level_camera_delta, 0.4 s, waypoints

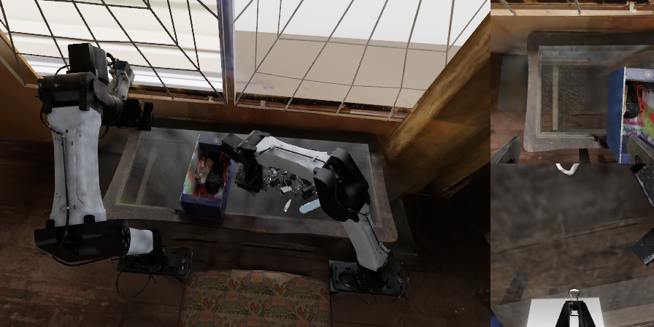R 42 841 380, 5 100 -5, 95 -6 -29, 10. L -274 557 444, 3 88 48, 100 2 -9, 95. Camera 867, 1 87 50, 100 -2 0

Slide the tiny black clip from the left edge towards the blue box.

R492500504503497505495 L500500500
